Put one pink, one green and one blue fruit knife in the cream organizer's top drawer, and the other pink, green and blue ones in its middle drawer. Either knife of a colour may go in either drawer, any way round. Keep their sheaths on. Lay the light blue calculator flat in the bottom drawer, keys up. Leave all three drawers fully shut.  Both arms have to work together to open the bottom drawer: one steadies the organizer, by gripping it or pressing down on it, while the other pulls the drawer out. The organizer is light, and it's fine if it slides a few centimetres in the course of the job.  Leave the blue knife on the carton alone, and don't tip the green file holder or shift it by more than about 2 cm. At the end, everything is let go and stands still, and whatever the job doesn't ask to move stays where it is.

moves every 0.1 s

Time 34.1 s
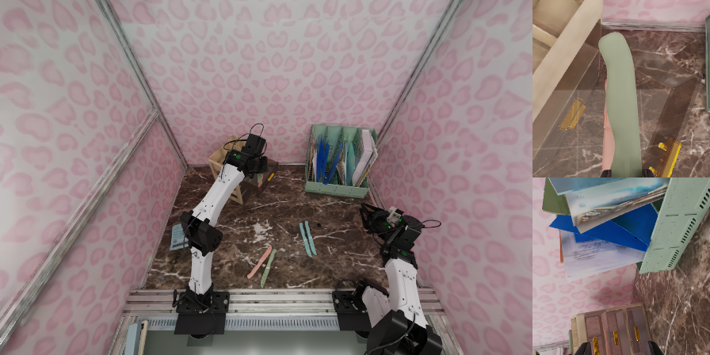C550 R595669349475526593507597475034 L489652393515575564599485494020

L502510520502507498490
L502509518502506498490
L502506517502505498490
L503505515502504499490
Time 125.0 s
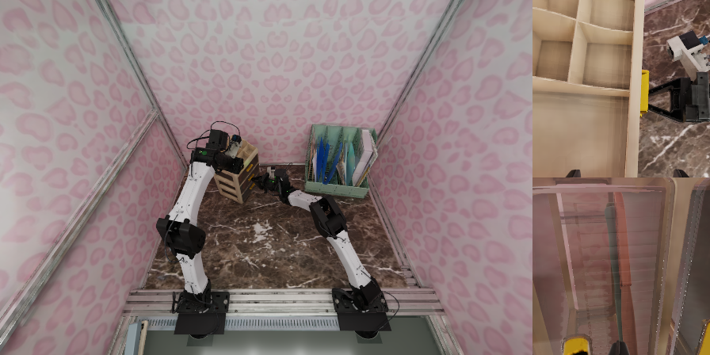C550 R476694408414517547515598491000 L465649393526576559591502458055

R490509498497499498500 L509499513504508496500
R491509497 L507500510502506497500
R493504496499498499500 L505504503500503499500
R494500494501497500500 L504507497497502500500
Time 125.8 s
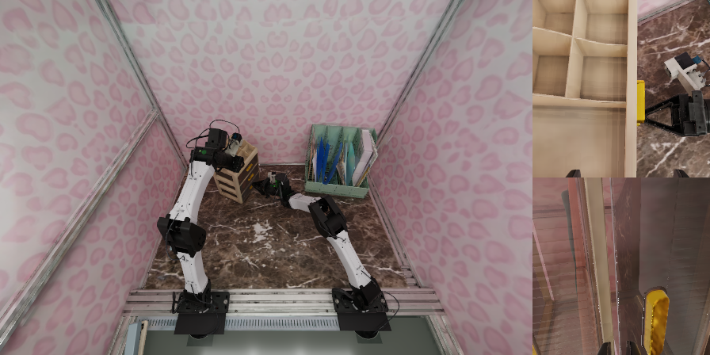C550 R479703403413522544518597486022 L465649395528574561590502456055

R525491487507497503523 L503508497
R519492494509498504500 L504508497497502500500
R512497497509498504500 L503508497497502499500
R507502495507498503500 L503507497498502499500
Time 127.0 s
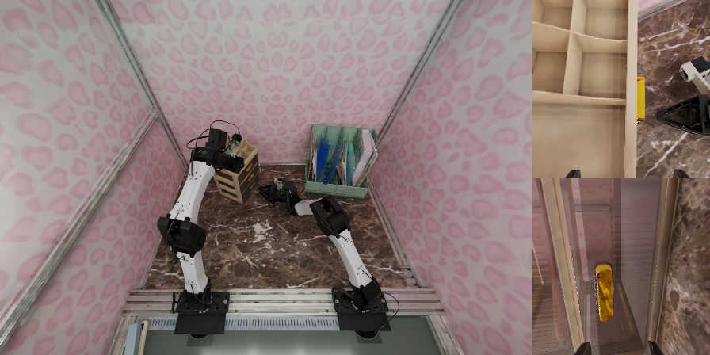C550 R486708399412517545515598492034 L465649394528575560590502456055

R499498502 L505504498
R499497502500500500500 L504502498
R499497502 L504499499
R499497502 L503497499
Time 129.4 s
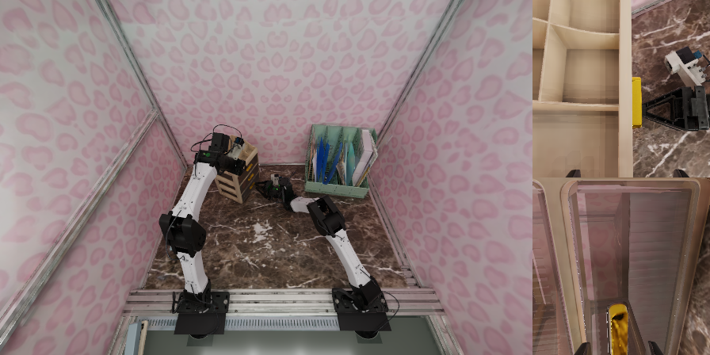C550 R480707406414517547515599492034 L467656396531575558588500453055

R476512506496501498500 L504530516499502500460
R481512505496501498500 L504531514498501501460
R488513503496501498500 L503525511498501501463
R491514500497501498500 L501520509498500501484
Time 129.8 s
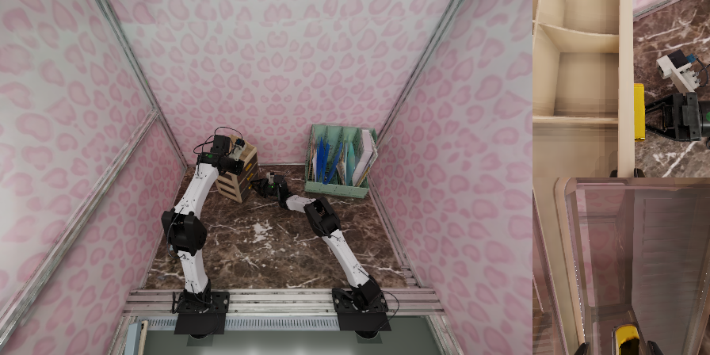C550 R475707408414517547515599491034 L467659399531575559589500453010

R493514497497501498466 L502513504498500501491
R494514496498500498466 L501508502498500501491
R495506495500499499486 L502507501498500501491
R496500494501498500488 L502507500
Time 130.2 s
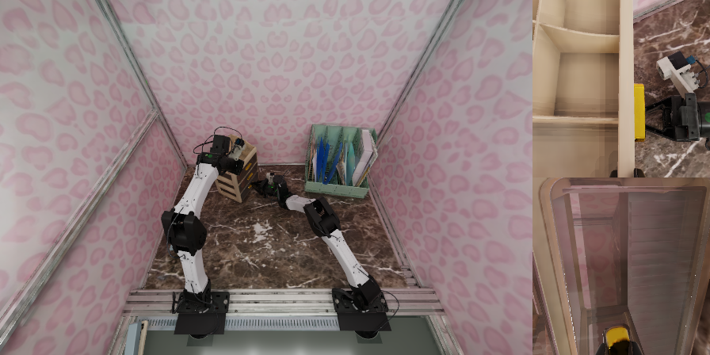C550 R475708409414518548516598490013 L467659399531574559589500454010

R495500494501498500488 L502507500
R495501494501498500488 L502507500
R500497492502497501490 L502507500
R504492490503497502490 L502507500
R515493483504497501490 L502507500
R526493478503496501490 L501507500
R533493473502496500490 L501507500
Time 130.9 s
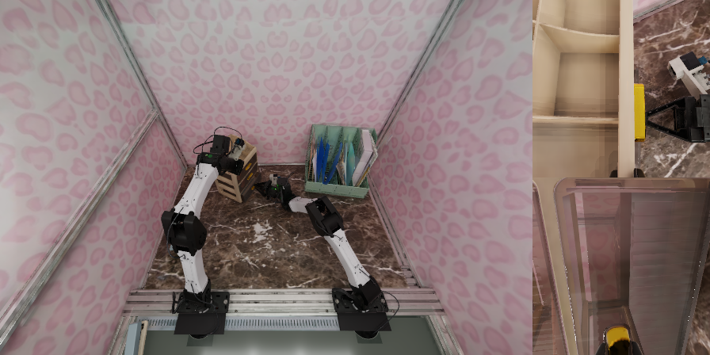C550 R481708406414516549514599492013 L467659399531574559589500454010

R535493471502496500490 L501507500
R524493475502496500490 L502507500
R524493476502496500490 L502507500
R528493476502496500490 L502507500
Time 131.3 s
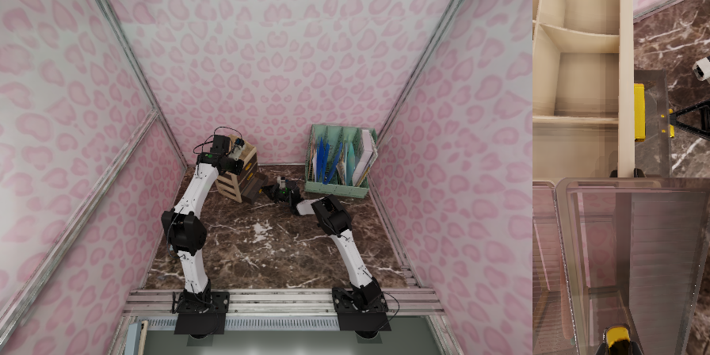C550 R490708401414516549514599492013 L467659399531574559589500454010

R523493477502496500490 L502507500
R520493477502495500490 L501507500
R519493479502496500490 L501506500
R518493480502496500490 L501506500
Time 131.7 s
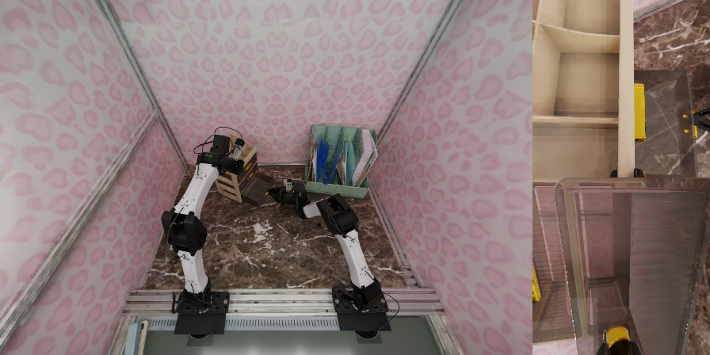C550 R499708396414516549514599492013 L467659399530574559589501454010

R513493481502496500490 L501506500
R507493486502496500490 L501507500
R503493487502495500490 L500507501
R500494487501495500522 L498506502499500501540
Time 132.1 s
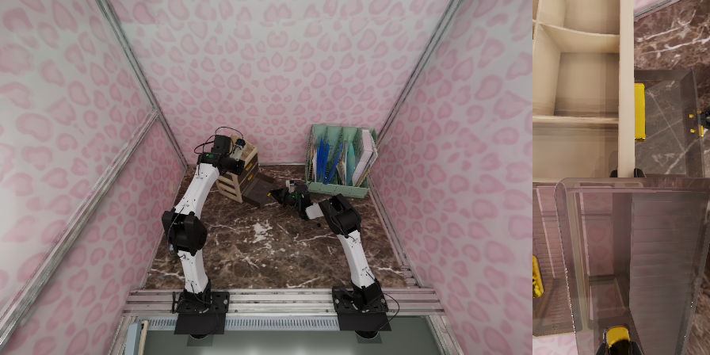C550 R501708395414516549514599492013 L468659399531575559589500453010

R500495487500496500522 L498506502499499501540
R499498489499496499519 L498505501499499501535
R498496496500499499500 L496501501500499501508
R499493496 L495500501
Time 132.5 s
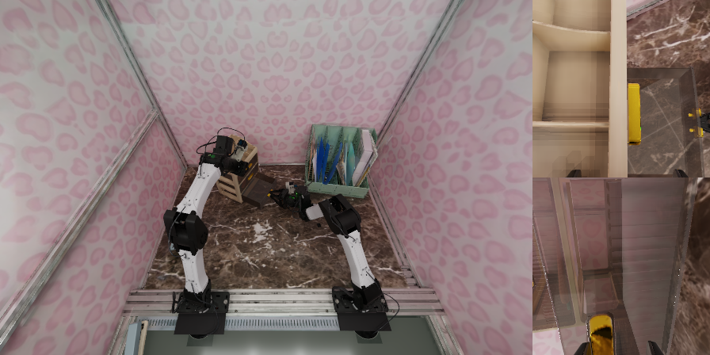C550 R502710393413518547515598490034 L469661399531576558588501453054

R500491495502499500500 L493500501
R509487492504498501500 L493493498
R517484488505497501500 L492487496501499499500
R522483483505497501500 L489477490501500499500
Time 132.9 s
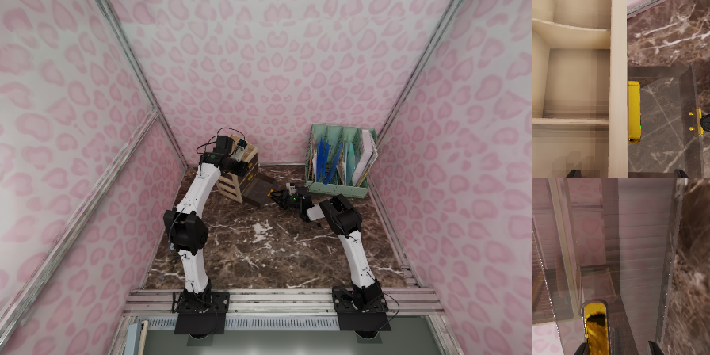C550 R504711391413519546516598489034 L469661398530576557588501453054

R524483485505498501500 L488468486
R516481489506498501500 L490468487502501498500
R507479493507498502500 L489465486503501498500
R501479494507498502500 L488466485503501498500
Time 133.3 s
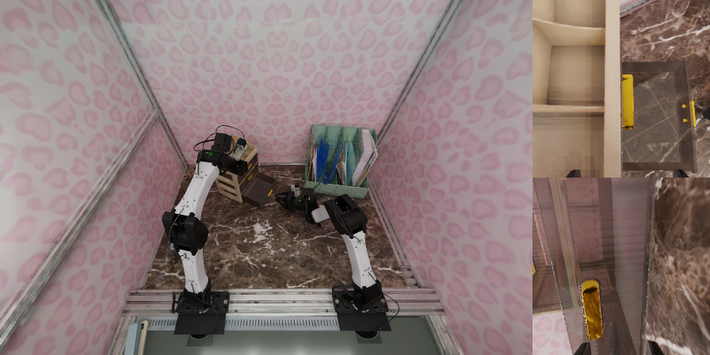C550 R509711389413519546516598489034 L469658396530577556588500452054

R501481495506498502500 L487465485503500498500
R501483495505498501500 L487464486504500497500
R501482496505498501500 L488465486505499497500
R501482496505499501500 L490470488505499497500
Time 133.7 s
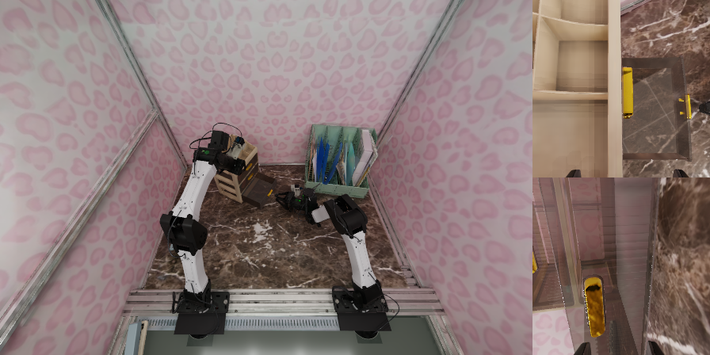C550 R509710388413519545516598490034 L467654394531578555587500451054

R501485497504499501500 L491475492504499498500
R500487498503500501500 L492481496504499498500
R500489499 L492486499503498499500
R499491500502501500500 L493490501503498499500
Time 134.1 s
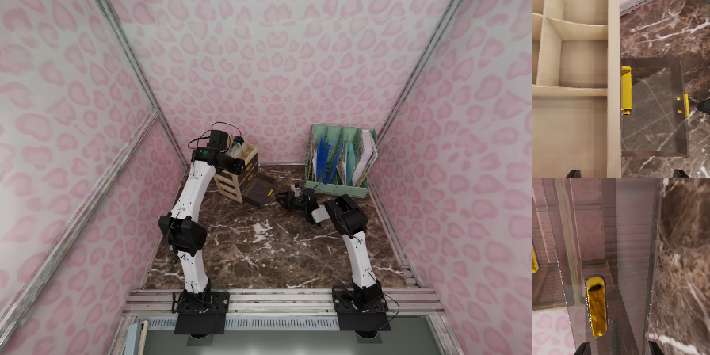C550 R509710388413519545516598490034 L467652393531578555587500451054

R499492500 L493491502503498499500
R500492500 L493491501503498499500
R501491501 L492491502503498499500
R501491500 L493491502503498499500
R500491500 L493491501503498499500
R500491500 L493491501503498499500
R500491500 L493491502503498499500
R500491500 L493491501503498499500
R500491500 L492491502503498499500
R501491500 L493491501503498499500
R501492500 L493491502503498499500
R501493500 L493491502503498499500
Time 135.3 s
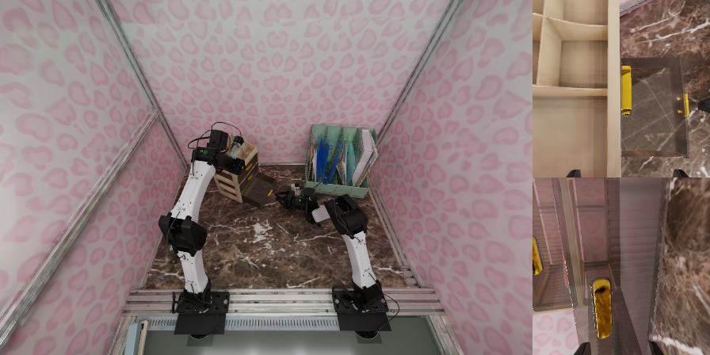C550 R509709389413518546516598491034 L467652393531578555587500451054

R500496499 L492491501503498499500
R500496499 L493491501503498499500
R500496499 L493491501503498499500
R501496499 L493491502503498499500
R500496499 L492491502503498499500
R500496499 L493491501503498499500
R500496499 L493491501503498499500
R501496499 L493491502503498499500
R501496499 L492491502503498499500
R501496499 L493491501503498499500
R500497499 L493491501503498499500
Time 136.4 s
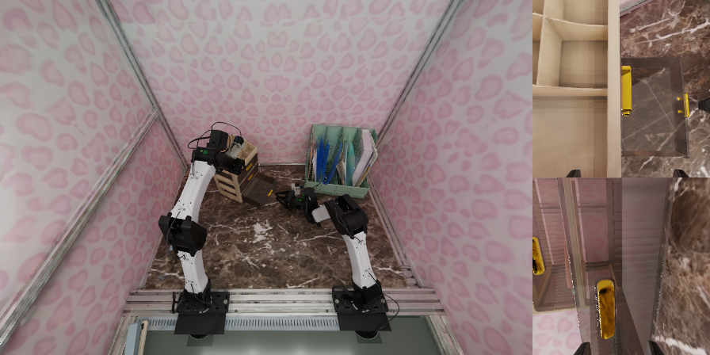C550 R509708389413518546515598491034 L467652393531578555587500451054

R500498499 L493491501503498499500
L493491501503498499500
L493491502503498499500
L493491501503498499500
L493492501503498499500
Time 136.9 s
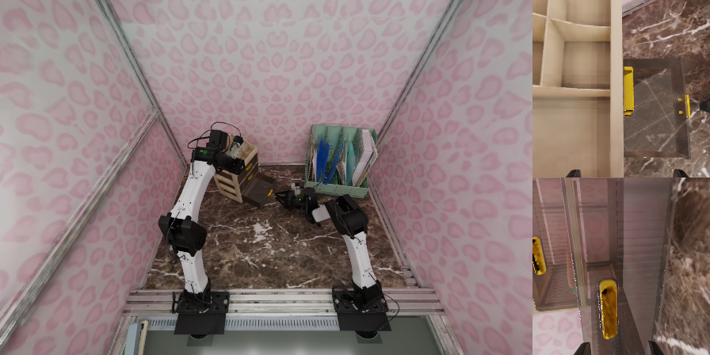C550 R509708389413518546515598492034 L466652393531577556588500452054

L494492500503498499500
L495492500
L495491499
L495489499503498499500
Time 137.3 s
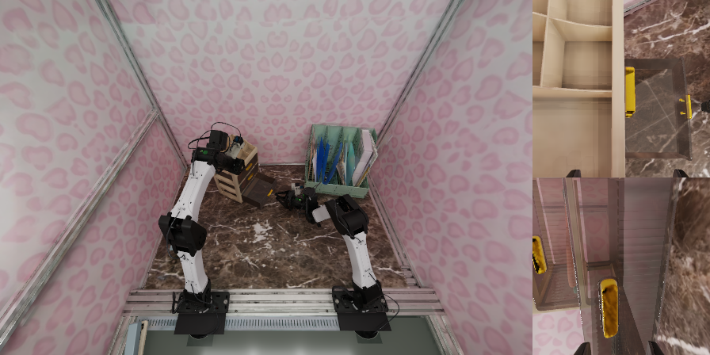C550 R509708389413518546516598492034 L466652394530577556588500452054

L495490499
L495490498
R500494489500504501500 L492489484501498504494
R500487479500509501500 L489488469500498509494
R498484479501510502500 L489487465500499510500
R504476480502511503500 L486491463502499513500
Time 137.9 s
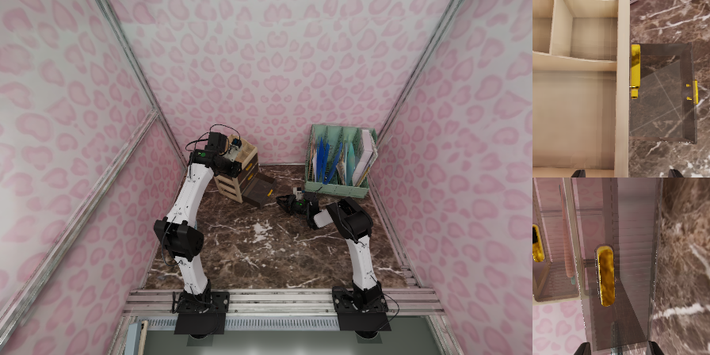C550 R510706382416520551517598489034 L463651387524579556589506454049

R515475482502514503500 L484500466504499516500
R523480482501514502500 L482508471504499516500
R529483488500514501500 L480511477505499516500
R533487492498513501500 L479511481505499516500
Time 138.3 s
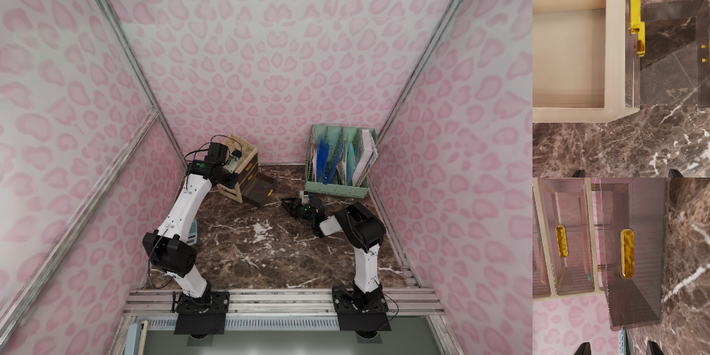C550 R517700375423520561515598487034 L459656377512583555587518454049

R540492492496513500500 L478515479504499517500
R534496496496510500500 L483509483504499514500
R536496496496510499500 L482510482504499514500
R536495492496510499500 L480512480505499515500
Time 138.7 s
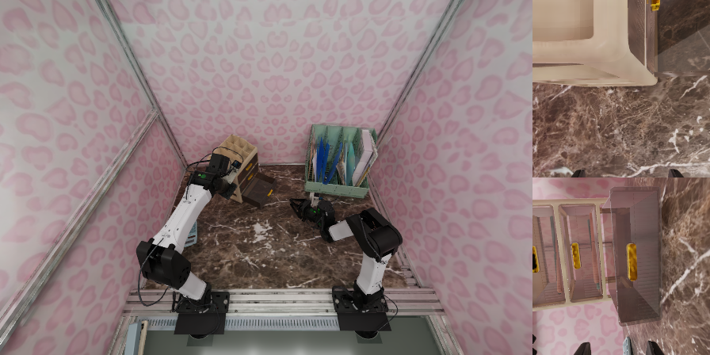C550 R528696372430521568515598485034 L454664370499584555583531454049

R540494487496510499500 L478518475504499517500
R529495493497508500500 L483510482504499513500
R527495492497506500500 L483508484504499513500
R527497488496505499500 L481511483504499514500
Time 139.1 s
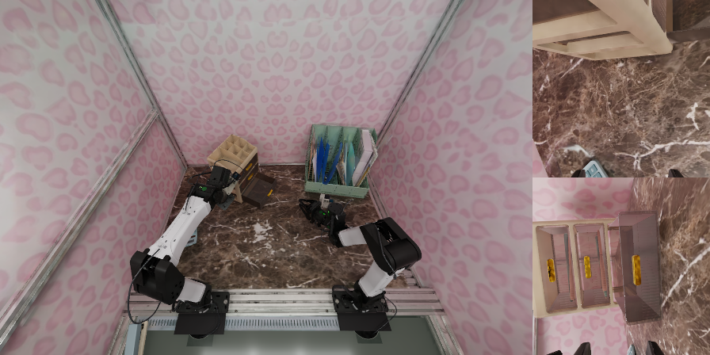C550 R536692369435521573514598484034 L449669363489583555579540454049

R533496482496505499500 L477519475503498517500
R523496488497503499500 L482512482503499513500
R523498488497503499500 L482510484503498514500
R526501487495504499500 L480511483504498515500
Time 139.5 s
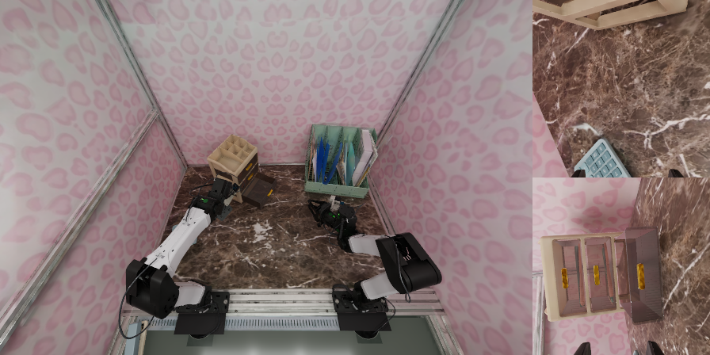C550 R547687364441521578513598483034 L444677355476581554572552454049

R535499484495506499500 L478520475502498517500
R525499489496504499500 L482513481502498513500
R523500489495504499500 L481511483503498514500
R526504487493505499500 L480512482504498515500
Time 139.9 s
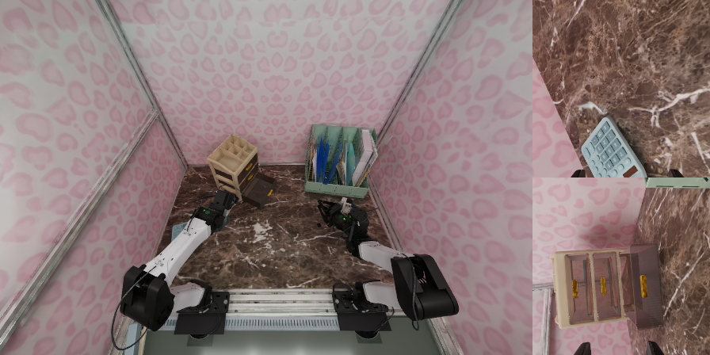C550 R557682361448520583512598483034 L439684348465577553565561454049

R535501484493507500500 L477520474502498517500
R525502488494505500500 L481512481502498514500
R522501490494503500500 L481510484503497513500
R523500490493503500500 L481511483505497514500
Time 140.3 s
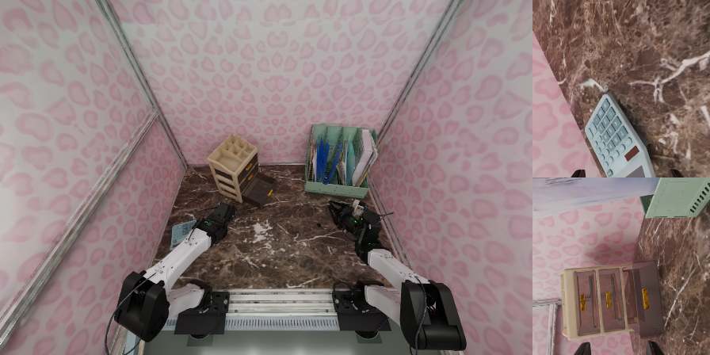C550 R567678358455521587511598482034 L434691341455573552556568453049

R531493489495505500500 L478518476504496515500
R525490492497504500500 L481514480503496513500
R524489492497504500500 L480513481504496513500
R526488492496504500500 L480513481505496514500
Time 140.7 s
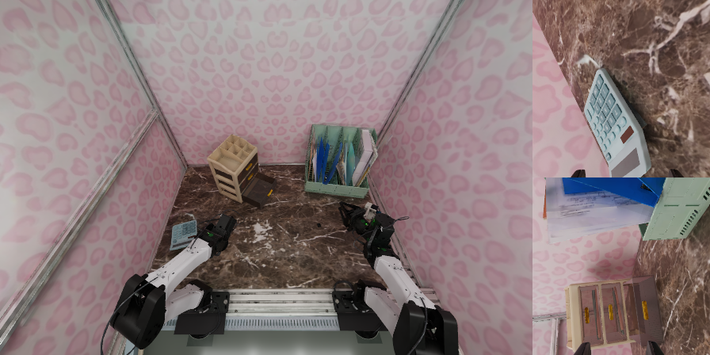C550 R577674354463522590510598481034 L429699333446566551547575453049

R532484490497505500500 L478518475504496516500
R524486492497503500500 L482512481504496513500
R518490492497501501500 L484509485504496512500
R515495493496501502500 L486506489504497511500
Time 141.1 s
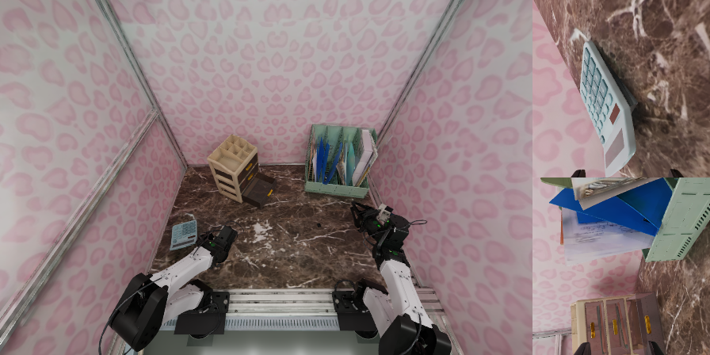C550 R586670351470522593510598480034 L425704327438560551539579453049

R517493493496502502500 L486508488502497510500
R515491495 L487508488501497509500
R511490497498500501500 L489505490501497508500
R506494498 L492503493502498507500
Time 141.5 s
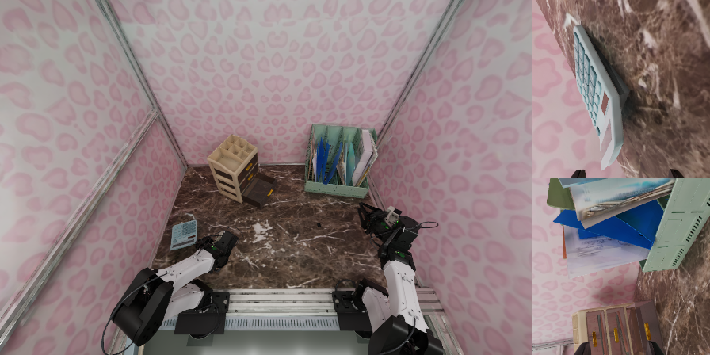C550 R593668349475524594508597477034 L422708324433556550533582452049

R504495499 L493500494502498505500
R505494499500499501500 L494499495502498504500
R505492500 L494498496502498504500
R503495502500500501500 L495498496501498503500
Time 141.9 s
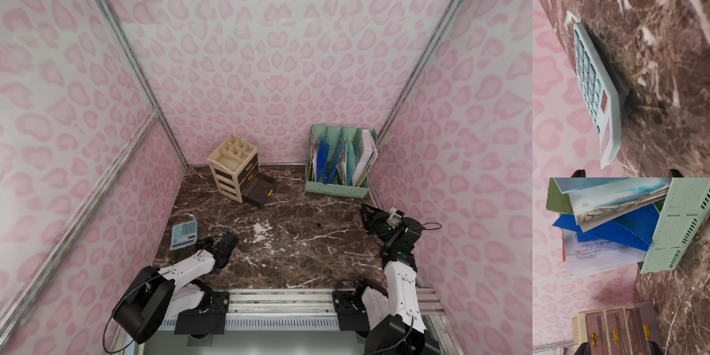C550 R594668348476525594508597477034 L422708324433554550532583453049

R502498504499500501500 L496497496
R502501505 L497497497500499501500
R503501505 L496497497
R503501505 L496497497
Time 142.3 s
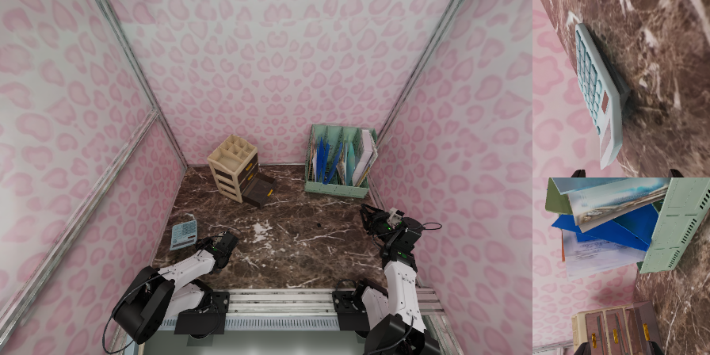C550 R594669348476525594507597476034 L422708324433554550532583454049

R503500504 L497497497
R502499504 L497498496
R502499504 L497498496
R502499504 L496498496
R502499504 L496498496
R502499504 L496498496
R502498504 L497498496
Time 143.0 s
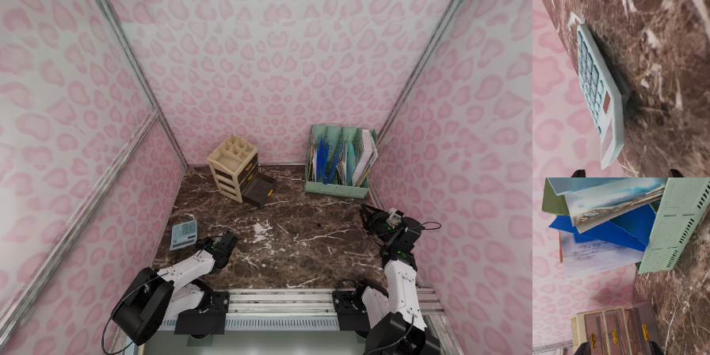C550 R595670348475526593507597475034 L422708324433554551533583455049

R501496503 L497499496
R501495502 L497499496
R501494502 L496498496
R501494502 L496499496
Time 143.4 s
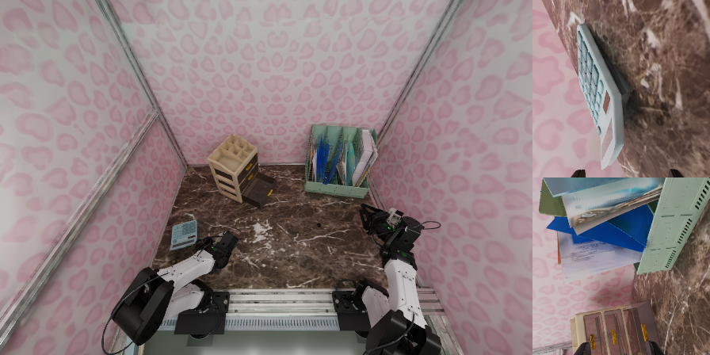C550 R595670349475526593506596475034 L422708324433554551533583455049

R501494502 L496499496
R500495501 L496498496
R501495501 L494502497499500501500
R501495501 L492507498499500499500
R500495501 L486510502499501500500
R500495501 L483512507
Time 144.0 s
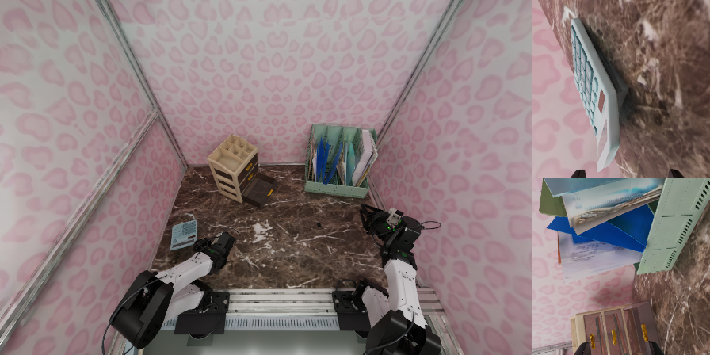C550 R595670349475526593507597475034 L419710324433555550533582454049

R500495501 L482513511498502501500
R501495501 L483514514497504501500
R501495501 L484512516498504501500
R500495501 L486510517499505501500
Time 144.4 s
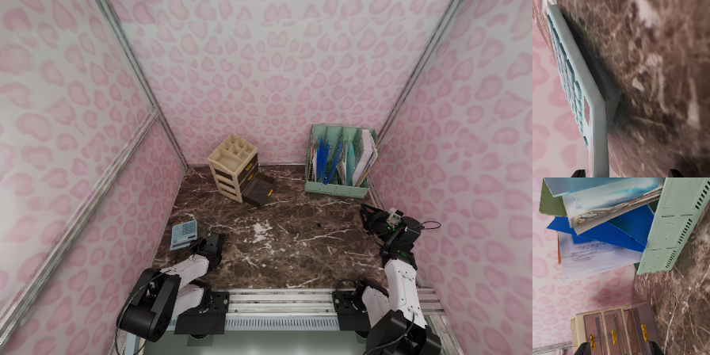C550 R595670349475526593507597475034 L412715326432556547532581451049

R500495501 L491504517501505500460
R501495501 L494502514502504500460
R501495501 L498501508501503500470
R500495501 L500506501499503499488
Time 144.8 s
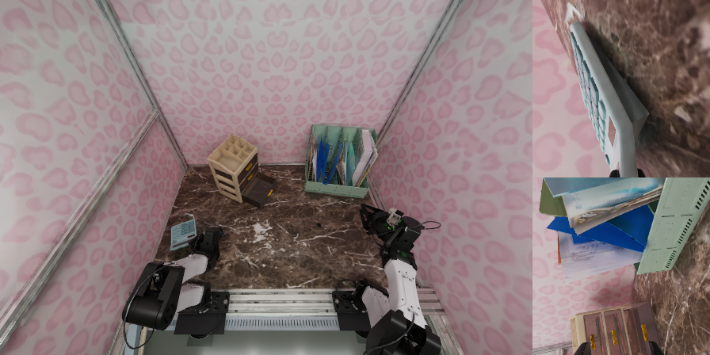C550 R595670349475526593507597475034 L409713331431551551529584455009

R500495501 L501506497498501498491
R500495501 L501505496497500498492
R501495501 L500502497497500499492
R501495501 L500499497
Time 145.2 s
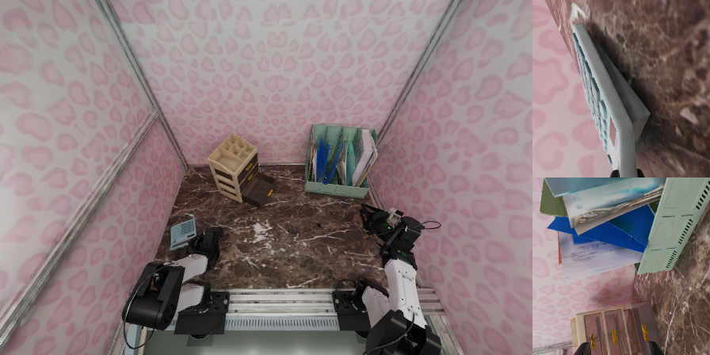C550 R595670349475526593507597475034 L409712331430550551528585455009

R501496501 L500489498498501502492
R500497501 L501479499499501504492
R500497501 L503467499499502506492
R500497501 L505458498500502509493
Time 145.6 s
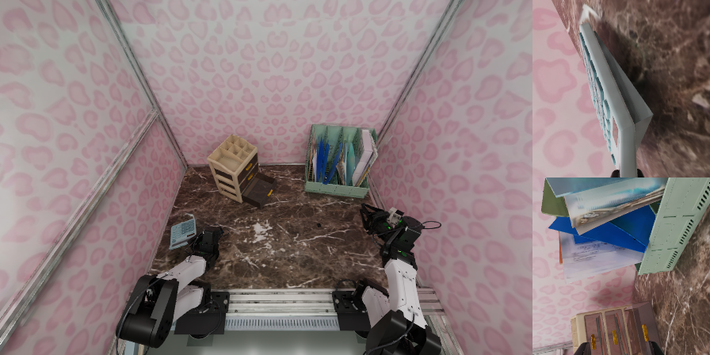C550 R595669349475526593507597475034 L411707331432550553526585454008

R501497501 L516453502502503507493
R501497501 L525454503503503505493
R500497501 L532466503501503502493
L532475501499501500493
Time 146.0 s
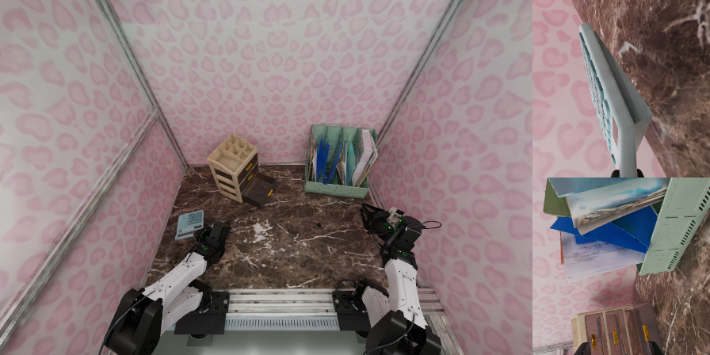C550 R595669349475525594507597476034 L422695335438548562519586452008

L527483498498500501493
L527484498498500499493
L529483499500501496493
L532481502501502494493
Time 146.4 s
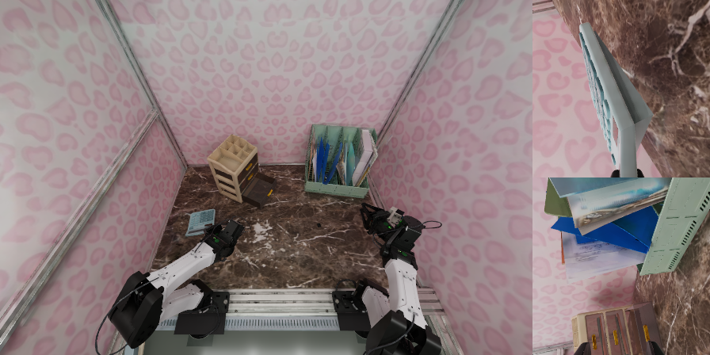C550 R595669349475525594507597476034 L434692336444553563519583447008

L534479504502503494493
L535479504501503494493
L533479504501503495493
L533479504501503495493
